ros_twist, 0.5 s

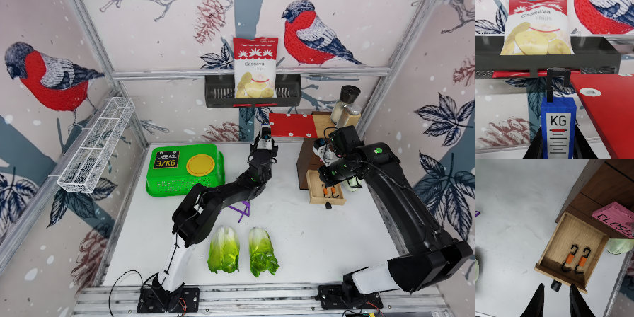R 316 -238 267, 43 3 -90, 36 -92 14, 26. L 512 -40 293, 98 -9 17, -9 -100 -1, 26. Camera -130 67 884, 66 0 -75, -2 -100 -1

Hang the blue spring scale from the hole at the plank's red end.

right_twist: {linear: {x: 0.000, y: 0.000, z: 0.000}, angular: {x: 0.00, y: 0.00, z: 0.00}}
right_gripper: {position: 0.026}
left_twist: {linear: {x: -0.001, y: -0.015, z: -0.001}, angular: {x: 0.00, y: 0.00, z: 0.00}}
left_gripper: {position: 0.000}
